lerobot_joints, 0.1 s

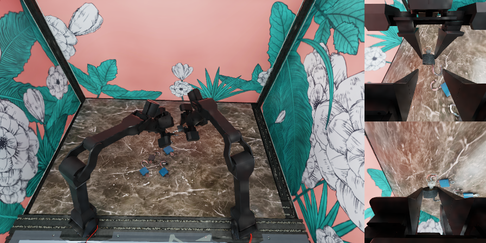R joints 23 119 108 -57 -20 99, 427 -64 137, 19 46 -87, -92 -22 -32, 29. L joints -32 109 86 -22 20 45, 407 -15 149, 38 -64 -67, -92 -21 -32, 50. Camera -146 -57 876, 64 -1 -77, 1 -100 2
{"right_j1.pos": 22.8, "right_j2.pos": 119.2, "right_j3.pos": 108.3, "right_j4.pos": -56.9, "right_j5.pos": -20.4, "right_j6.pos": 99.2, "right_grip.pos": 33, "left_j1.pos": -31.9, "left_j2.pos": 108.9, "left_j3.pos": 85.6, "left_j4.pos": -22.0, "left_j5.pos": 20.1, "left_j6.pos": 44.8, "left_grip.pos": 58}

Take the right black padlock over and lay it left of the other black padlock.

{"right_j1.pos": 22.8, "right_j2.pos": 119.2, "right_j3.pos": 108.3, "right_j4.pos": -56.9, "right_j5.pos": -20.4, "right_j6.pos": 99.2, "right_grip.pos": 0, "left_j1.pos": -32.3, "left_j2.pos": 110.0, "left_j3.pos": 87.3, "left_j4.pos": -22.5, "left_j5.pos": 19.9, "left_j6.pos": 44.6, "left_grip.pos": 53}
